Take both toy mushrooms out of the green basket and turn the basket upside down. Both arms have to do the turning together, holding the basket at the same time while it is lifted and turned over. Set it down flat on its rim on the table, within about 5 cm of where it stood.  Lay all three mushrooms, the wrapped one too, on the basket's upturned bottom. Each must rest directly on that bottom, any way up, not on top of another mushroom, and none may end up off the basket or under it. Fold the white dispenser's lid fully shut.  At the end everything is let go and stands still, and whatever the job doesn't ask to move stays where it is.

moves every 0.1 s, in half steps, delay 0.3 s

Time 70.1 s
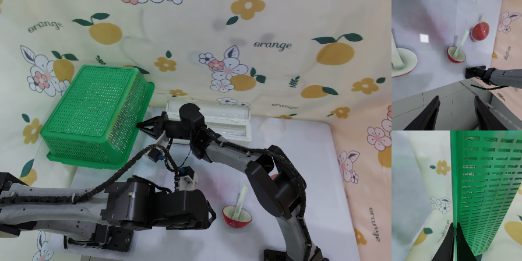C559 R452666353402509517491401505005 L505665283555583511584446494056

R496616502503498494496 L451490536508508527500
R497624499502498492496 L440494532508510532500
R499608498501496493496 L447494529508510527500
R501606493501496493496 L440492528506512531500
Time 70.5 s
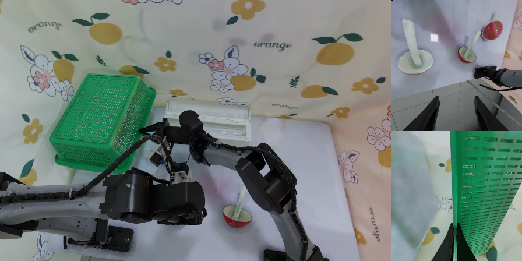C559 R452677355402511518490401504005 L498665285543590509590457492056

R501602490501496493496 L441490530504512532500
R502596487501496493496 L446486530505510529500
R502590487499494489496 L464490522505510518500
R502582487499494485496 L480496518507508510500
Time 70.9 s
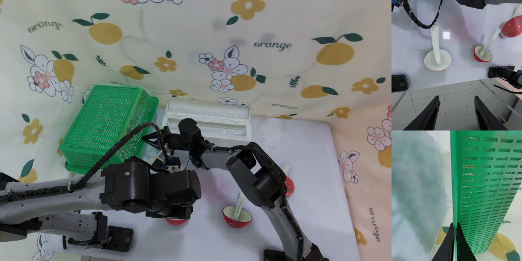C559 R452691356403515518486401505005 L489664288527596506596474490056

R501564486499494489496 L495498516510506501500
R500550488498494492496 L506496519511506496500
R500546487496494493514 L511494521512504493500
R500546487496494493509 L513494520512504493500
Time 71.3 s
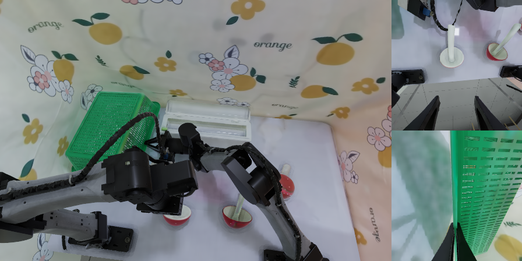C559 R452699355404519519482402504005 L482663289515599502598485489056

R500546487494494494506 L513494520512502493500
R500546487494494494500 L511496517511500494500
R500544487494496494500 L510496515509500495500
R500536488495496496500 L506496511504500495500
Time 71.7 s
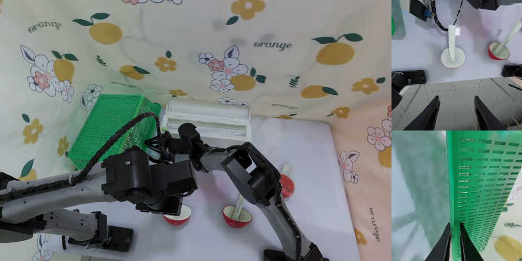C559 R452699356404519519481402502015 L482664289515599503598486486056

R500518491 L503498505
R499516494495500487500
R500520496493502474500
R501526497492504464500 L498498496
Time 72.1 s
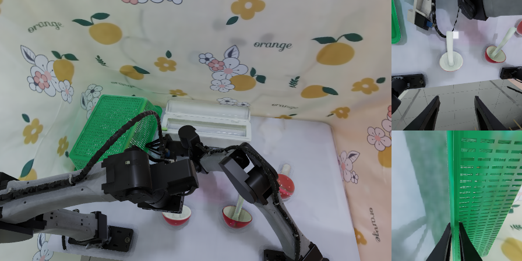C559 R453705355404522518479402504014 L483663291517598506598484485056

R501518502493506463500 L498498496
R500508500494506464500 L498500496
R503506496494508464500
R504506495493508465500
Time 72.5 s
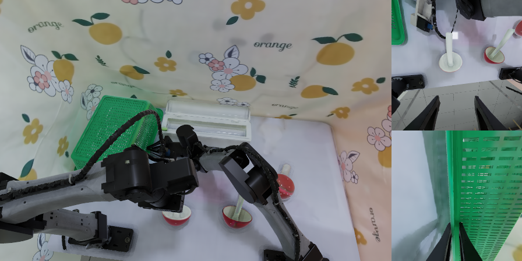C559 R453710355407532516469405507014 L483663292517598507598484485056

R506506494493508465500
R506498494495506473500
R507496492496504480500
R509496491497504486500
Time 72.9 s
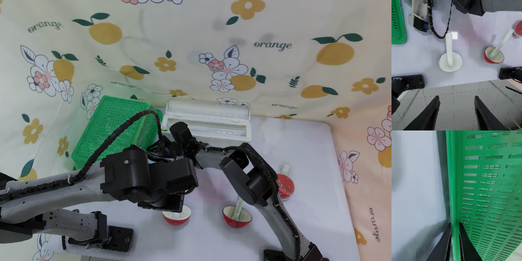C559 R453713355413546518455411510014 L483663292518598507598483485056

R509494491496504489500
R509494491497504490500
R509494491495504491500
R509494491496502493500
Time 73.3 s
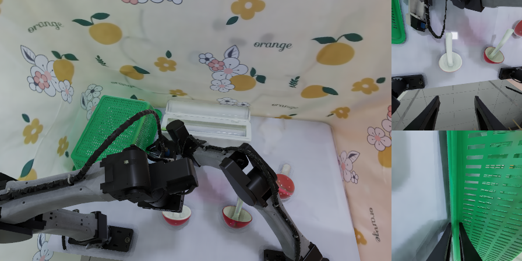C559 R452713356416551518450414510014 L483663292518598507598483485056

R505494493
R503496494
R500494496
R498496496
